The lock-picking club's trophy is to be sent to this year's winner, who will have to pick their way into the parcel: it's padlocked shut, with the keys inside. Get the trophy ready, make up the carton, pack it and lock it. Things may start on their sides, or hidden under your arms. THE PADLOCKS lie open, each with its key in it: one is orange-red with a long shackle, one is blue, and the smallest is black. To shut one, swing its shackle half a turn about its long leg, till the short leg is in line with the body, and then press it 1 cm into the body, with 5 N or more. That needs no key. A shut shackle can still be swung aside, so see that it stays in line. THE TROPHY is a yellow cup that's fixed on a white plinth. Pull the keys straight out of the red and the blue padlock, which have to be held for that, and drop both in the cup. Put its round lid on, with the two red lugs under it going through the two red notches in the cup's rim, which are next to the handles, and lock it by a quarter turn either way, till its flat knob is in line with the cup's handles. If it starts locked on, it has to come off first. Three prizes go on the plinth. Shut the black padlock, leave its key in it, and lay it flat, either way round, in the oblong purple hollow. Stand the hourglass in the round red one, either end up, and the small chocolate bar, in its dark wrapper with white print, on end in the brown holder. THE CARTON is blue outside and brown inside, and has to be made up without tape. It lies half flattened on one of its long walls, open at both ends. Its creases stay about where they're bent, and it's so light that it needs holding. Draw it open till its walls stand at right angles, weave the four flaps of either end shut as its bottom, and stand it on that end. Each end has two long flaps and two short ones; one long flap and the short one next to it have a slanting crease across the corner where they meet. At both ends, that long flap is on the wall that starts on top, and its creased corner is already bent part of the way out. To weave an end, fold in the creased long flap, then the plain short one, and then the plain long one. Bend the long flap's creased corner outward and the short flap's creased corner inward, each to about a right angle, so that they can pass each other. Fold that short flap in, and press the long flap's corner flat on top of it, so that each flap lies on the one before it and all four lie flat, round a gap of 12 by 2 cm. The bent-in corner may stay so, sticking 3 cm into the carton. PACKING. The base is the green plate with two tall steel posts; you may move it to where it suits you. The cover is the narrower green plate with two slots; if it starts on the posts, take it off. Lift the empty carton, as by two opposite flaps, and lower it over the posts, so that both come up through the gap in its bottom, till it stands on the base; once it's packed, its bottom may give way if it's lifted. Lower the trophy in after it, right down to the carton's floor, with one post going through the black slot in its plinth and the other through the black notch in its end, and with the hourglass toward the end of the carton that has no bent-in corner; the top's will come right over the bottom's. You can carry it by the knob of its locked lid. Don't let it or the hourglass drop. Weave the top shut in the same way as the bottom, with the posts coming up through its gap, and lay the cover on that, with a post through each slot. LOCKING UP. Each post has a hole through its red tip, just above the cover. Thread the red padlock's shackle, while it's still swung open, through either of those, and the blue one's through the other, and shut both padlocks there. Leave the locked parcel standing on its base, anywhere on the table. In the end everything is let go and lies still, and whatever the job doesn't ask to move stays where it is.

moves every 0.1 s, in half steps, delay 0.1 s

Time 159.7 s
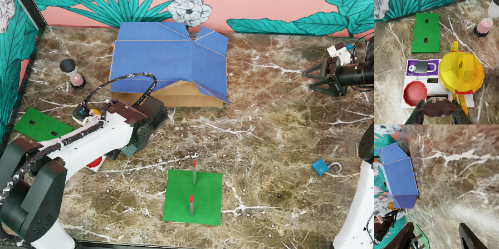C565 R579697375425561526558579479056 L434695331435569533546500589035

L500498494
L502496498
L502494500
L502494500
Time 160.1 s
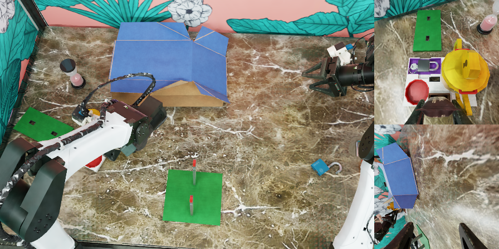C565 R579697375425561526558579479056 L434695330436570532545501589035

L500494500
L500496500
L500496500
L500496500
L500496500
L500496500
hold
L500500500
L500502500500500502490
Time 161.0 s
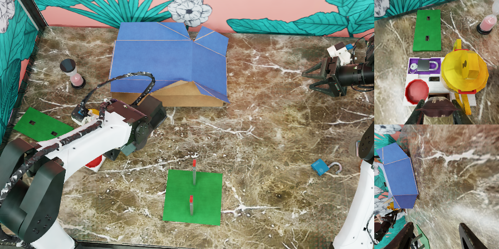C565 R579697375425561526558579479056 L434695331436570532545501589035

L500504500
L500504500
L500504500
L500504500
L500504500
L500504500
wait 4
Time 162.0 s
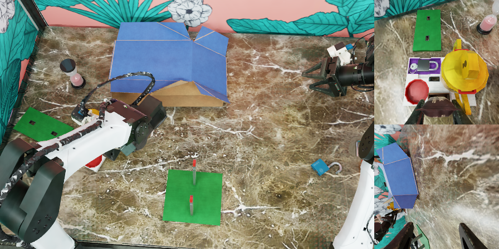C565 R579697375425561526558579479056 L434695331436570531545501589035

hold
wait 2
L500516496
L501534492500500504490
L499536492
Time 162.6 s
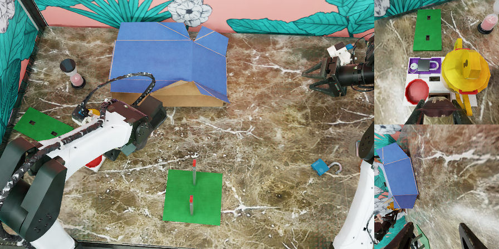C565 R579697375425561526558579479056 L434696330436570531545502589035

L500532494
L500530494
L502530494
L502518498499496492490
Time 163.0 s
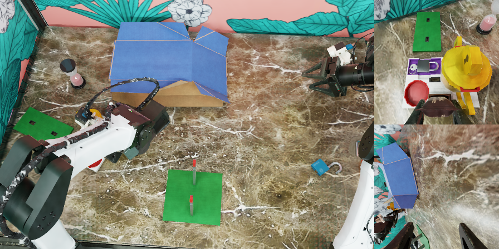C565 R579697375425561526558579479056 L434697330434567533547502588035

L502506502499496490490
L502506502499496490490
L502506502499496490490
L504506502499498490490
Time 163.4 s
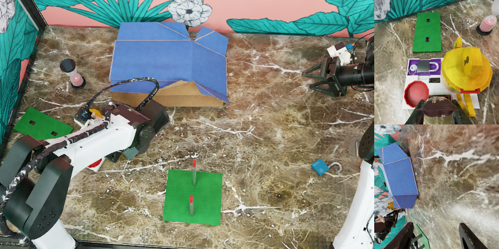C565 R579697375425561526558579479056 L433697330433567533546502589035

L506506502499498490490
L506506500499498490490
L506506500499498492490
L506506500499498492490
L506506500499500492490
L506506500499500492490
L506506500499498492490
L506506500499498492490
L506506500499498492490
L506506500499500492490
L506518496497498488490
L505530490495498486490
L505542490493498488490
L505556488493498488490
L503560488491498489490
